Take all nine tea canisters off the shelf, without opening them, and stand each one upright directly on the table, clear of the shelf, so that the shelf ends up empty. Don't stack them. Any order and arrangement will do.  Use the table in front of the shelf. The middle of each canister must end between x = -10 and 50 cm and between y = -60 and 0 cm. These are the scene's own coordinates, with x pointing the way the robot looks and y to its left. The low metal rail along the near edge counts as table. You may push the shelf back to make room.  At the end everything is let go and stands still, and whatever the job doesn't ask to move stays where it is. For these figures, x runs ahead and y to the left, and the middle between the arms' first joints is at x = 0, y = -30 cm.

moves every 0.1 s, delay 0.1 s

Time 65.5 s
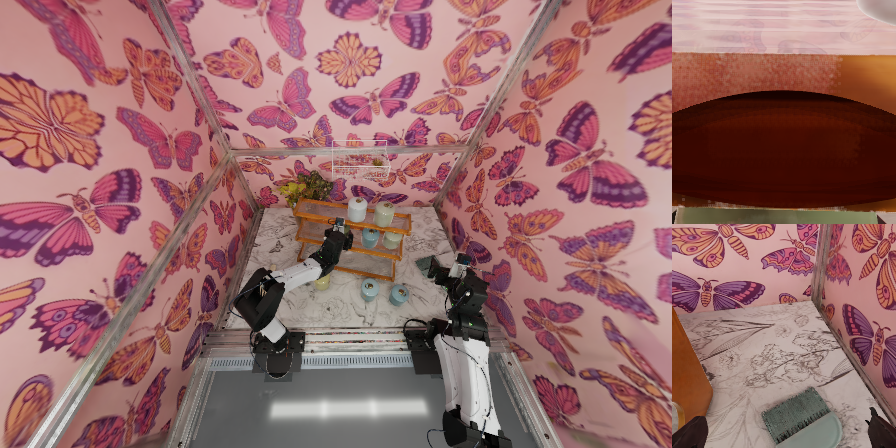C551 R606668338519526595598500480094 L505673381521530593597503477076

L498468480506500496490
L498469467507500495490
L498474457506501495490
L497482453505500496490
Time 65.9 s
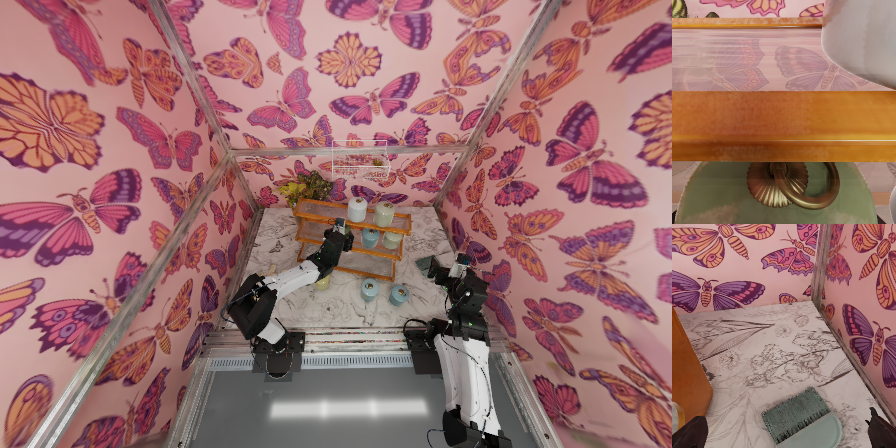C551 R606668338519526595598500480094 L505668375523529593597503475076

L497490455504500496490
L496495456504499496490
L496499456503499495490
L497507460503498495490
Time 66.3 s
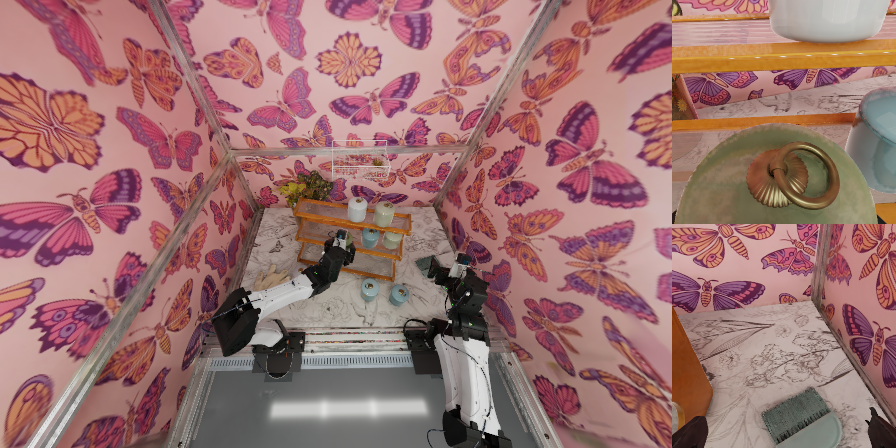C551 R606668338519526595598500480094 L506667360527528592595505470076

L498513464503498494490
L498518469503497494490
L498521474503497493490
L499520479504497491490
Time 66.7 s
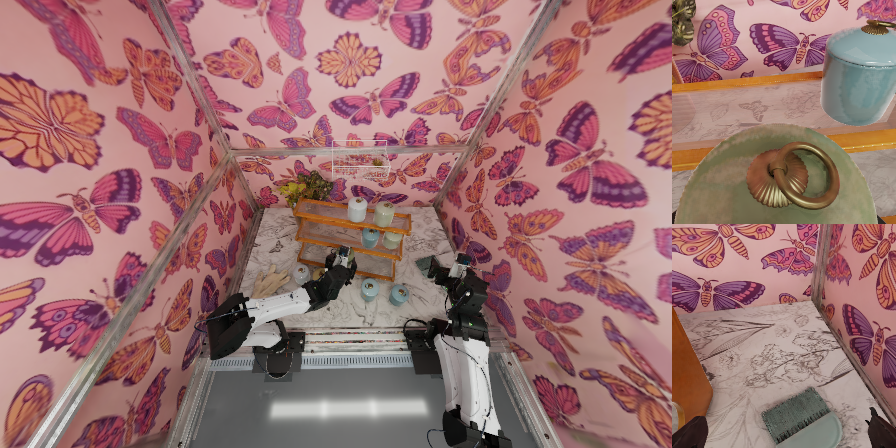C551 R606668338519526595598500480094 L508677348529530591594508467076

L500521482504497489490
L500512490504496490490
L501515490504496490490
L501517490504496490490
